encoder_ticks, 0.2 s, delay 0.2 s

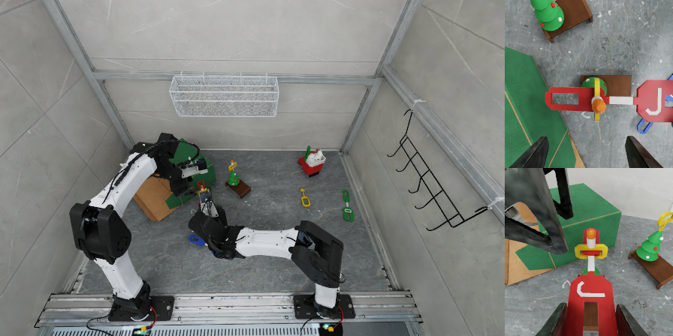R joints 68 105 67 6 43 25, 291 103 160, 87 31 -39, 33 -94 -3, 43. L joints -12 104 100 -72 20 57, 370 170 183, 14 -38 -91, -94 -33 -1, 71. Camera -124 -42 876, 65 -2 -76, -1 -100 2
2818,3245,2815,2113,2540,2331,43,1917,3236,3184,1231,2277,2694,71

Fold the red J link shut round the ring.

2799,3268,2845,2099,2516,2320,0,1917,3236,3184,1231,2277,2694,70
